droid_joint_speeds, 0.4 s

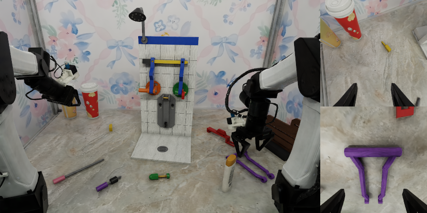R joints -3 90 59 -58 0 -27, 262 -316 62, -1 0 -100, 41 -91 0, 88. L joints 14 84 67 -31 22 28, 401 337 194, 68 -22 -70, -37 -93 -6, 51. Camera -317 18 484, 92 -2 -40, -2 -100 1

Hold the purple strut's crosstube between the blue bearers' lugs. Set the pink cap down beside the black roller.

[0.00, 0.00, 0.00, 0.00, 0.00, 0.00, 0.03, 0.19, -0.04, -0.09, -0.19, -0.12, -0.43, 0.45]
